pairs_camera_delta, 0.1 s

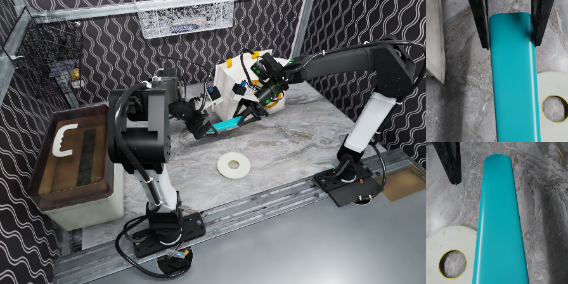R 89 -77 822, -71 65 28, -34 -65 68, 37. L -11 -61 803, 67 29 68, 35 69 -64, 95. Camera 688, 0 -70 -72

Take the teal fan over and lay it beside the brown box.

R: position x=-1 y=-2 z=+1 rotation rx=+0.6 ry=+0.0 rz=+0.2 grip=-37 | L: position x=+2 y=+6 z=-1 rotation rx=-2.0 ry=+0.5 rz=-0.5
